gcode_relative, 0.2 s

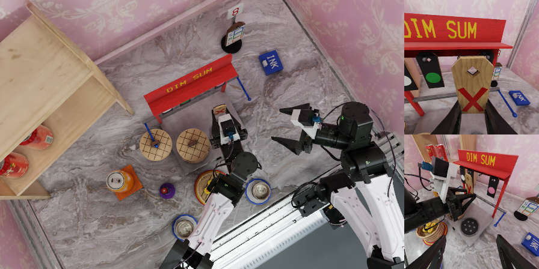R 240 -231 264, 70 62 -35, 65 -76 -4, 76. L 358 -120 218, 97 -24 -8, -23 -97 5, 33. Camera 186 39 1144, 15 -9 -98, -51 -86 0

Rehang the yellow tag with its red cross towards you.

T1 G91 G1 X1.6 Y-10.6 Z-1.5 A-1.9 B0.7 C-3.1 S78.1
T2 G91 G1 X12.8 Y-1.6 Z-0.8 A0.5 B0.1 C1.2 S21.3
